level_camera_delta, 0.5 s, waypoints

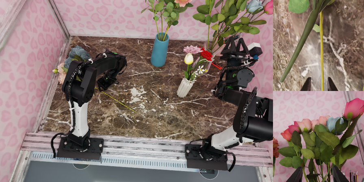R 433 537 523, 8 -45 89, 97 24 3, 46. L -195 820 437, -48 87 -11, 49 37 78, 26. Camera 871, 0 89 46, 100 0 0

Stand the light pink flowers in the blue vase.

R500500500500500500499 L506500502500497497501
